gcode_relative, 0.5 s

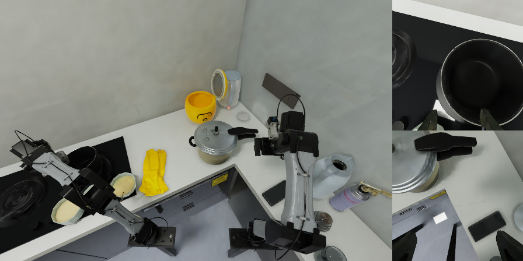R 275 -267 318, 51 1 -86, 1 -100 -1, 92. L 251 664 219, 43 40 -81, 68 -74 -1, 49. Camera -128 5 893, 66 3 -75, 2 -100 -2

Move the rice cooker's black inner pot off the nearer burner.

T2 G91 G1 X3.5 Y17.0 Z-21.9 A0.3 B-0.7 C3.8 S48.1
